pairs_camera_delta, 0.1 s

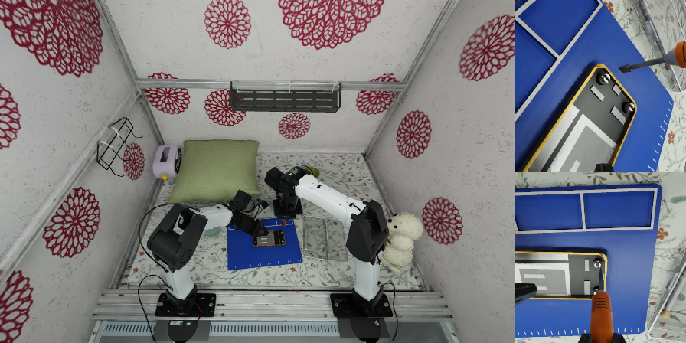R 109 185 828, -1 67 74, 100 -4 5, 13. L 35 256 871, 74 51 44, 49 3 -87, 0. Camera 868, 2 -66 -75

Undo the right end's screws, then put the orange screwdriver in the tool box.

R: position x=-1 y=+2 z=+2 rotation rx=-0.1 ry=+0.4 rz=-0.3 grip=-13 | L: position x=-2 y=+9 z=+8 rotation rx=-2.0 ry=-0.9 rz=+0.7
